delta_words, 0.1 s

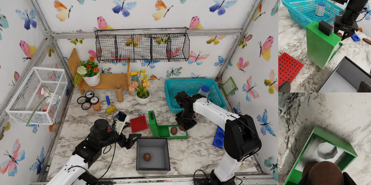R 242 808 428, 0 100 0, 53 0 -85, 42. L -36 683 345, 80 36 48, 58 -28 -76, 91. Camera 886, -1 76 65, 100 1 0

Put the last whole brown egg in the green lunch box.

R right 3 down 22 near 4 tipnear 1 cw 1 tipright 1 close 5 L up 3 near 2 tipaway 1 open 1
